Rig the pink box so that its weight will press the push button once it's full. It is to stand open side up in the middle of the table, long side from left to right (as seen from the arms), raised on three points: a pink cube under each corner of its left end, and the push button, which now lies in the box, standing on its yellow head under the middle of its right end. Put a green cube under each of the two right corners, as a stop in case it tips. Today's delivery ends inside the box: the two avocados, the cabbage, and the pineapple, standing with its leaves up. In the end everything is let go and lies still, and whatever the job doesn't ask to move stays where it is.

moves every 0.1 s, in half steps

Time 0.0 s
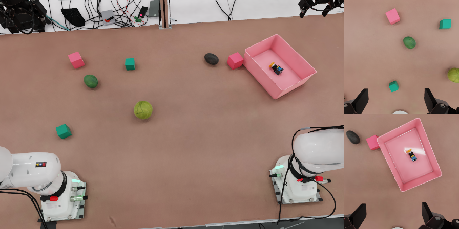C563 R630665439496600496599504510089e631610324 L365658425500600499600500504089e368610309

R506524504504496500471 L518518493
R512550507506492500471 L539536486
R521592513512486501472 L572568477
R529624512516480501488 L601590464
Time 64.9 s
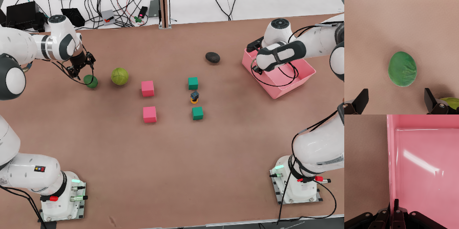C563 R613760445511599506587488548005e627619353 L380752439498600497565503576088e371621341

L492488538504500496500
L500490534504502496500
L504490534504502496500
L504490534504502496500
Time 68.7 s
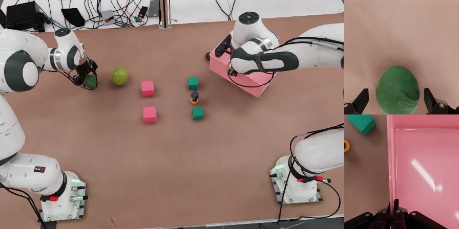C563 R568733422509599507562489578005e620611330 L378772443500600498555501584079e372630353

R377482426502456498496 L501518512504496502460
R374480430502456500496 L501518510502496502460
R372476436502454500496 L499518508502498502460
R370478439502454500496 L500516506502498500460
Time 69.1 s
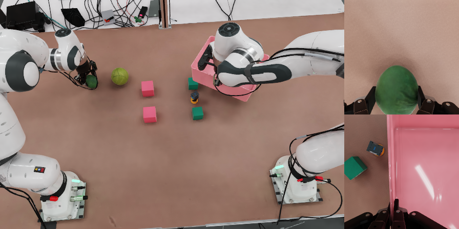C563 R549732409508599509545488588005e618612328 L379772443500600499553501584066e373630353

R366482441502454500496 L500514506500500500460
R361486445500454498496 L500514506
R357492449500454498496 L500514504
R355496453500454498496 L500514504
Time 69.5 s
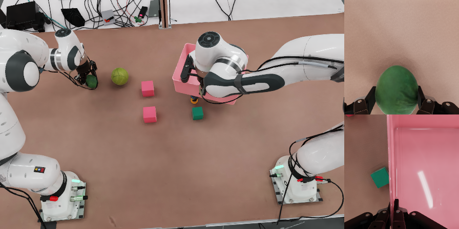C563 R529729397507599510527488596005e614612329 L379772444500600500553500585066e373630353

R353502454500454498496 L500514504
R353506454500454498496 L500514504
R358510457502456498496 L500514504
R362514461502458498496 L500514504
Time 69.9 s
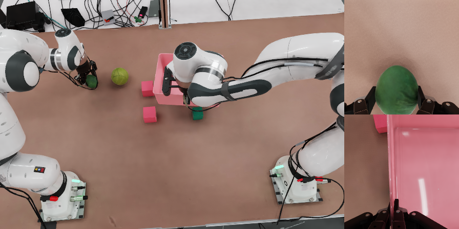C563 R510729387506599512507488599005e607616335 L379772444500600500553500585066e373630353

R382524468502464500496 L500514504
R395532477500470500496 L500514504
R426544491500480500496 L500514504
R450548503502486500496 L500514504
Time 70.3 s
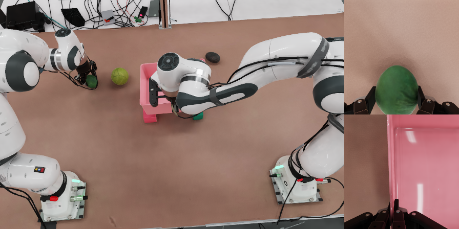C563 R498733381505599512495489599005e600620341 L379772444500600500553500585066e373630353

R469546512502492500496 L500514504
R477540515504496502496 L500514504
R477530517506496504496 L500514504
R477522517506498506496 L500514504
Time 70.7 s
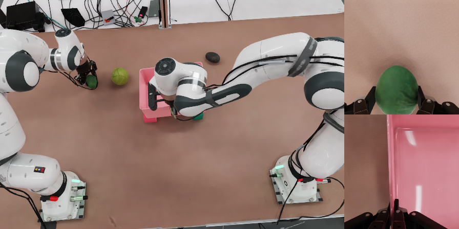C563 R497740381507599510492490599005e597623345 L379772444500600500553500585066e373630353

R477518515506498506496 L500514504
R479518513506498506496 L500514504
R481516511506496504496 L500514504
R483514511504496504496 L500514504
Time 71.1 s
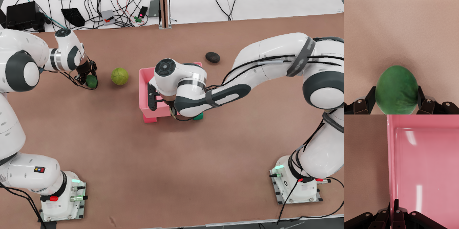C563 R496741382506599511492489599005e596623345 L379772444500600500553500585066e373630353

R483512509504496504496 L500514504
R483510509504496504496 L500514504
R483510509504496504496 L500514504
R483510509504496504496 L500514504
R486510507 L500514504
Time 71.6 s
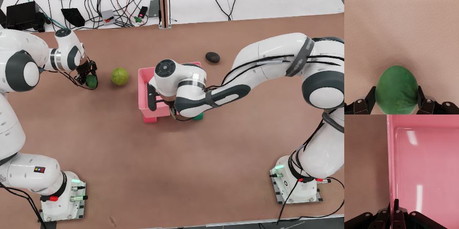C563 R495742382505599512491488599005e596624346 L379772444500600500553500585066e373630353

R490508505 L500514504
R494504502 L500514504
L500514504
L500514504
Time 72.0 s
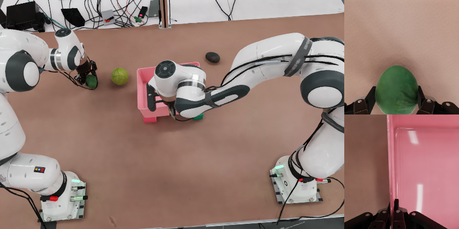C563 R494743383504599513491488599005e595624346 L379772444500600500553500585066e373630353

L500514504
L500514504
L500514504
R500498500500502500536 L500514504
R500498500500502500536 L500514504
R500498500500500500536 L500478504
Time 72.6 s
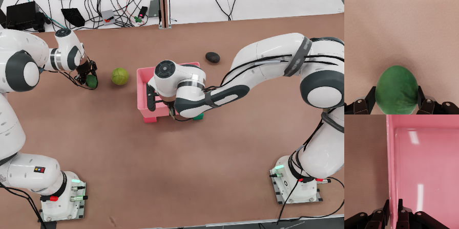C563 R494743383504599513491488599024e595624346 L379772444500600500553500585066e373630353

R502500500500500500523 L502442504
R504500500500500500510 L522394497500506500490
L541350487498510500490
L576328471498522502490
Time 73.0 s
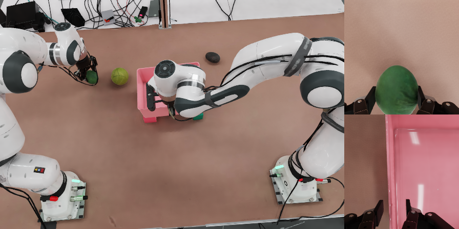C563 R494743383504599513491488599041e595624346 L381766446500600500554500584066e373628351

L601322458498530502490
R502480496 L622340448500538502490
R500458494 L630364444500544504490
R506416494500502500500 L632388442500548506490
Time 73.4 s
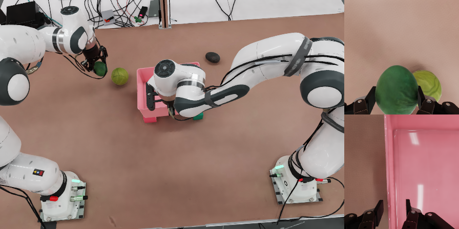C563 R493741383504599513491487599041e596624346 L404741441503600500567498574066e376620338

R513380491 L630404444500550506490
R553370519496510500500 L629410450499552508490
R591376550494514500500 L629412454499552508490
R629412586494520502540 L629410458499554508490
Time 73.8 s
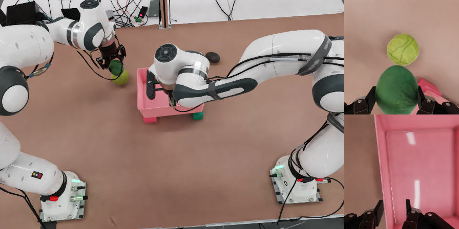C563 R496727386504599513497487599041e600620341 L425731435503600500581498559066e380618333

R648450604492522501540 L629410460501554508490
R657486608492524501540 L629414462501554508490
R658504604492524501535 L631420464503554508490
R650512600492524503522 L636446469503554508490
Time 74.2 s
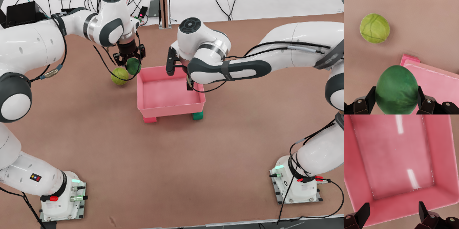C563 R516721405506599510511490599080e609616339 L449720427504600499593497538066e384618331

R644512597494522506509 L642474473501554508490
R640510599493522508500 L621540482501548510490
R640508599495522510500 L601594492501540510490
R638508599495524510500 L556636506501528508490
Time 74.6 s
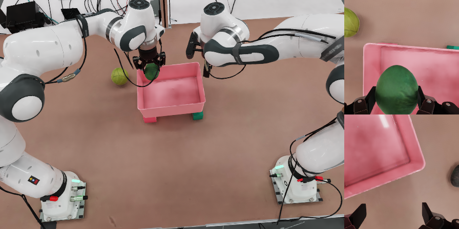C563 R540724426507600506527493596089e614616342 L472724419502600499599498515066e392623336

R636506599495524510500 L525654518502518506490
R632508601495524510500 L499636522502512504490
R628510602495522510500 L487612521504510504490
R618514604495522512500 L481576515506508504490
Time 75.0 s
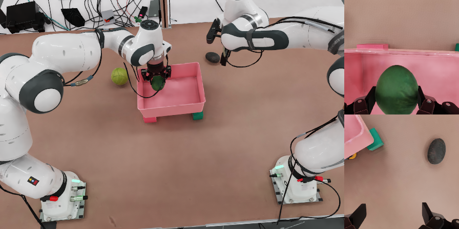C563 R563725443506600504541494591089e618616345 L476747421502600497599499512066e398630345

R609516609493522512500 L479550511506508504490
R593516604493520512500 L479526509506508504490
R584516602493518512500 L480516507506508504490
R567514584493514512500 L482504507506508504490
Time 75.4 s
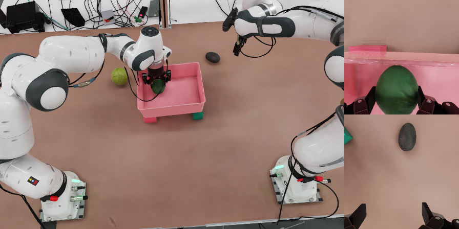C563 R580728458505600503553495585089e621619352 L476754421502600497599498512066e399633347

R555510572493512512500 L482498507506508506490
R541506555493508510500 L482494507506508506490
R531502544493504510500 L482492507506508506490
R514500527495500508500 L482492507506508504490
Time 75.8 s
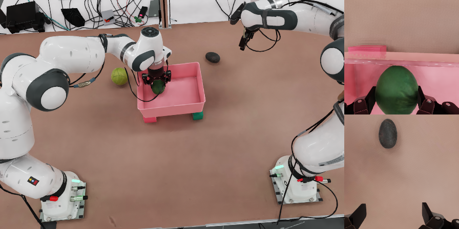C563 R589729467503600502558497581089e623622358 L476754421502600497599499511066e399633347

R501498514495498508500 L482492507506508504490
R494496504495496508500 L484492505506506504490
R492496499495496508500 L486492503504504502490
R492494497495496508500 L490492499
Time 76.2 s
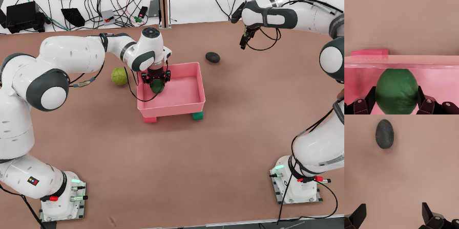C563 R589730468503600501559497581089e623623360 L475754422500600499600500509066e399633347

R492496497495496508500 L490492497
R496496500498496506500 L492492497
L492492497
L496494498
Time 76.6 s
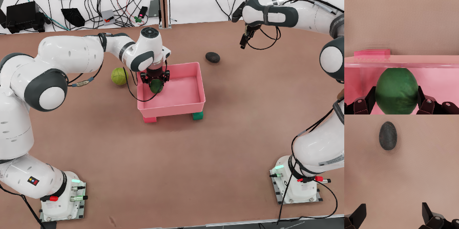C563 R589729468500600500557500582089e623623360 L474754422499600500600501508066e399632347

L500496498
L504498498
L504500498
L506502498
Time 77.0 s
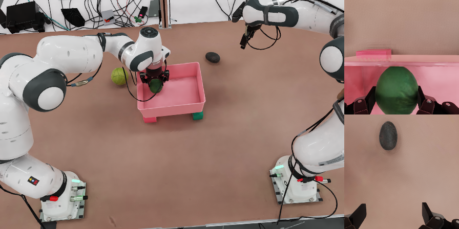C563 R589729468500600500557500582089e624623360 L473753422499600500600501508066e398632346

L504502498
L504502498
L504502500
hold
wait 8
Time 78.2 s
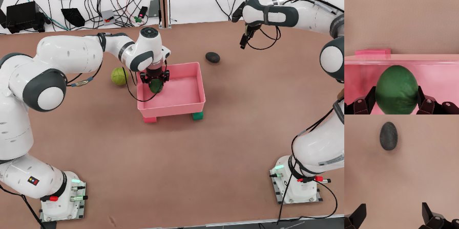C563 R588729468500600500557500582089e624623360 L473753422500600500600500508066e398632346

R479512509 L502502500500500500516
R461522520 L502502500500500500516
R428542535 L502502500500500500516
R403558550 L502502502500500500512
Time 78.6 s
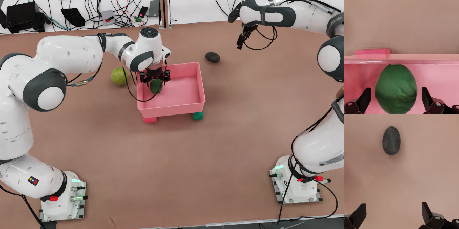C563 R583731469498600499556501583089e622625363 L473753422500600500600500508082e398632346

R384572563 L502476502
R377580572 L502450502
R385576571502504494500 L488404505
R397568570502504494500 L470364506
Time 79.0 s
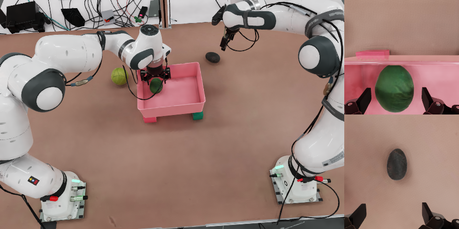C563 R565742477497600499556502583089e616636374 L474748423500600501600500508082e397630345

R418554559502504494500 L425352513
R434542554502504494500 L391356519
R453528543503504492500 L358392523496500500507
R466520536503502492500 L338428524494500500507
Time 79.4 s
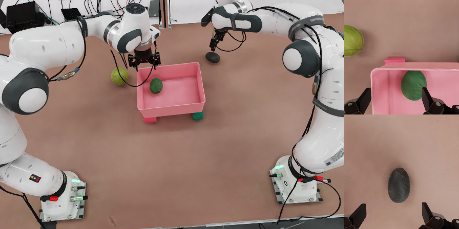C563 R554749482496600498556504583089e610647381 L460729430499600503600501508085e390624340

R480510525503502492500 L328468519494500500507
R491504517505502492500 L327490517494500498500
R497500512505502492500 L331502515494500498500
R501498508505502492500 L337504518
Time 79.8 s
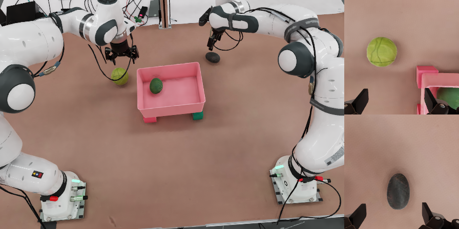C563 R552750484496600498556504583089e609651383 L433728437497600500600503509089e382620337

R502498506505502492500 L340502522
R502500504505502492500 L342500524
R500500504503502492500 L352498521
R500502502502502494500 L364498519500500494500
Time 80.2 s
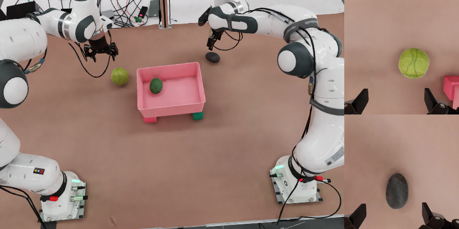C563 R552750485498600499557502582089e608651383 L411730443497600500600503509089e377620337

L387496513500500494500
R502502504 L407496510500502494500
R504502502 L432494504500502494500
R504500502 L450494503500502494500
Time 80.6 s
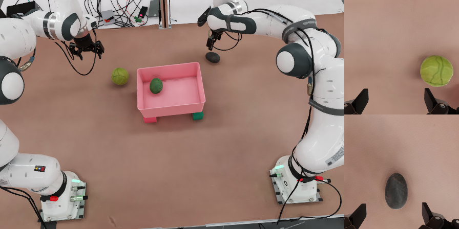C563 R552750485500600500557500582089e607651383 L392731447497600500600503509089e373620338

L474494496
L492494493
L505494492
L507494490
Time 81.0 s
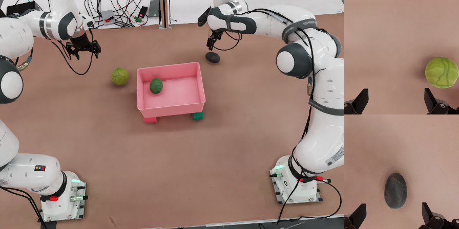C563 R553750485500600500557500582089e607651383 L389731448497600500600503508089e372620338

L507494490
L507494490
L505492490
L501492492
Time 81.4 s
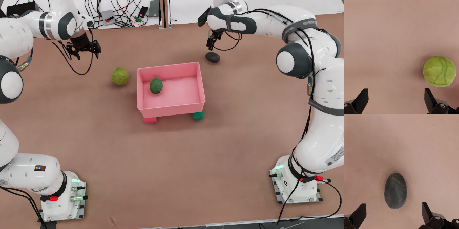C563 R553750485500600500557500582089e607651383 L390731448499600500600501508089e372620338

L501492492
L502492494
L502496494
hold
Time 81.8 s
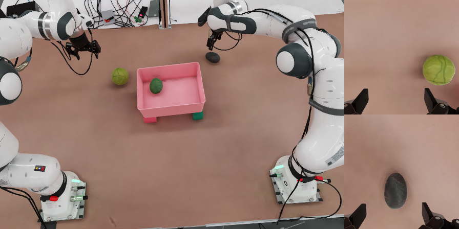C563 R553750485500600500557500582089e607651383 L390730447500600500600500508089e372619337

hold
hold
hold
hold
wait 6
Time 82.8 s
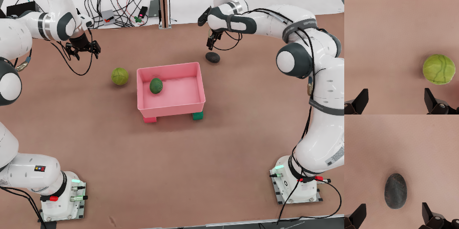C563 R552750485500600500558500582089e607651383 L390730446500600500600500508089e372619336

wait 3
R500522498500502500500
R498544496500506500500
R498574494500508500500
R498598494498510500500
R500604496500508500500
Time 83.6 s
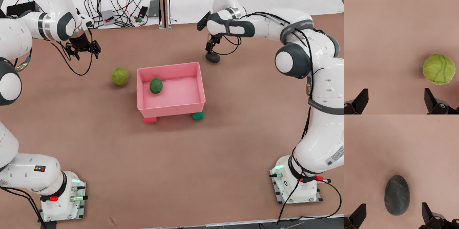C563 R552757484499600500559501581089e607653384 L390730446500600500600500508089e372619336

R504600500500506498500
R506580502500506498500
R508560505500506496500
R508540507502504496500
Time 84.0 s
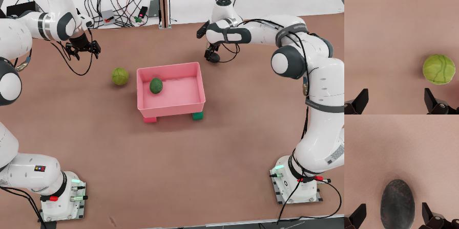C563 R551771483498600498560503580089e607659387 L390730446500600500600500508089e372619336

R505526508502504496500
R505516510502504496500
R505510508502504496500
R505506510502504496460
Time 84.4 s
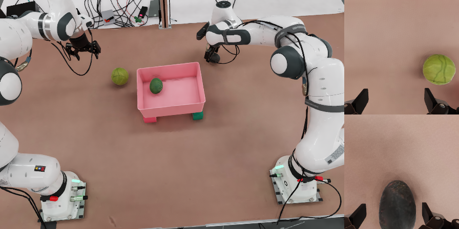C563 R551773483498600498560503580089e607660387 L390730447500600500600500508089e372619337

R505506510502504496460
R505506510502504496460
R505506510502504496460
R505506510502504496460
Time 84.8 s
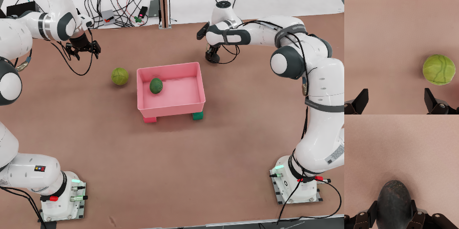C563 R552773483498600499561502580056e607660387 L390730447500600500600500508089e372619337

R503504508502502496460
R500504506502500496460
R498504504502500498460
R496474500
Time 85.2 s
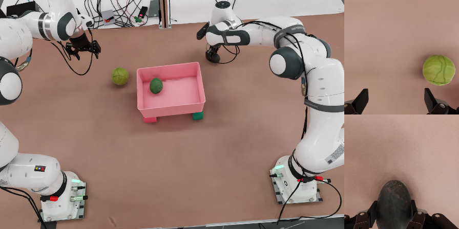C563 R552773485500600500561500579056e606660387 L390730447500600500600500508089e372619337

R498446500
R500398498
R505354492
R505318484
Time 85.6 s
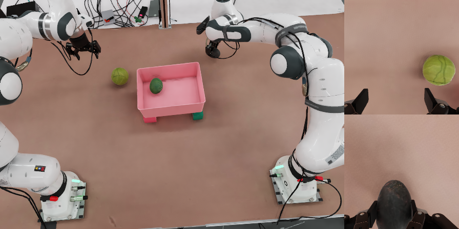C563 R552763488500600502561498579056e606658386 L390730447500600500600500508089e372619337

R504298476
R496298464494502502490
R489306453494504502490
R463332425494512504490
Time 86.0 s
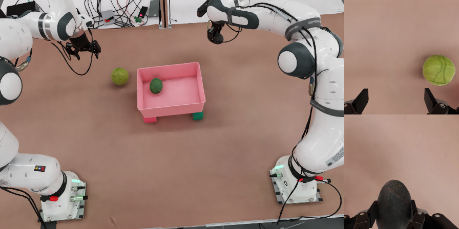C563 R551734486502600503563496578056e607647380 L390730447500600500600500508089e372619337

R440354402492518505490
R414390374492524505490
R399420353492528503490
R394454339492532501490
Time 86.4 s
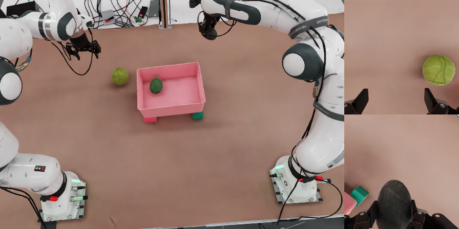C563 R540718477500600503571498570056e605640374 L390730447500600500600500508089e372619337

R397476329492532501490
R403490327492534501490e486430413
R407496330494534504490e487436415
R410498336496536502490
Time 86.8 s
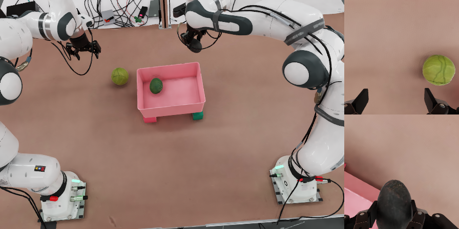C563 R518716452501600501584499555056e599634364 L390730447500600500600500508089e372619337

R414498338498536502490
R414498340498536502490
R414498344496536504490
R414502346496536504490
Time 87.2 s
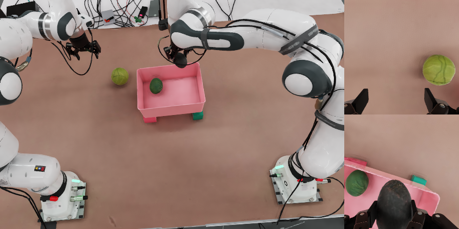C563 R501717432501600502592498538056e594631357 L390730447500600500600500508089e372619337

R414504348496536504490
R413520350496534504490
R413534352496534502490
R421566365496530502490
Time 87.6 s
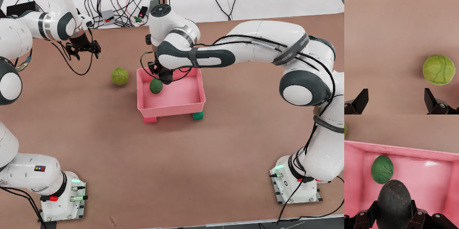C563 R485720411500600502598499520056e588632351 L390730447500600500600500508089e372619337

R428596381496528502490
R449624415496520502490
R469640446498514500490
R492628475498508500490
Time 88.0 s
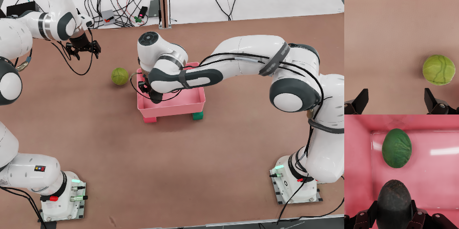C563 R475738397500600500600500509056e581636350 L390730447500600500600500508089e372619337

R507610490
R512578497
R516554497
R514532493
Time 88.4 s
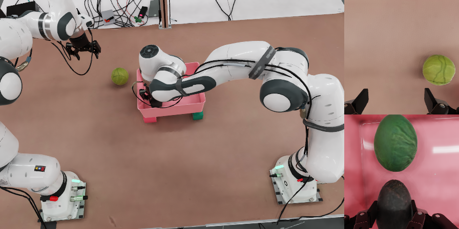C563 R474752397500600500600500508056e578642353 L390730447500600500600500508089e372619337

R515522491
R515510491
R515504491
R517500491
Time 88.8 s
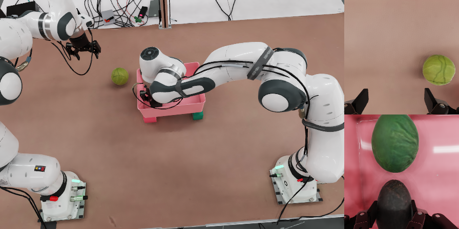C563 R474754397499600500600501508056e577642353 L390730447500600500600500508089e372619337

R517498491
R516496493
R514492493
R512490497
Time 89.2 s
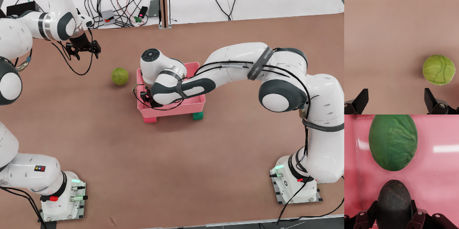C563 R475755396500600500600500508056e578642353 L390730447500600500600500508089e372619337

R510488497
R506492498
R504496500
hold
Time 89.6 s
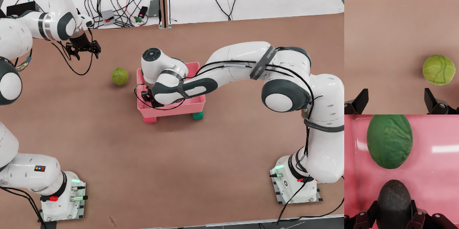C563 R476753396500600500600500508056e579640352 L390730447500600500600500508089e372619337

R498504502
R496504502
R496504502
R496502502
R496504502
R496504500
R496504500
R496504500
R496504500
R496504500
R496502500
R496502500
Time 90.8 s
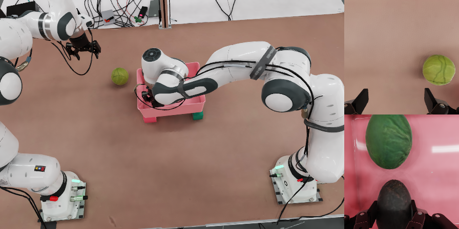C563 R476754396500600500600500508056e579640352 L390730447500600500600500508089e372619337

R496500502
R496500502
R496500502
R496498500
R496498500
R496498500
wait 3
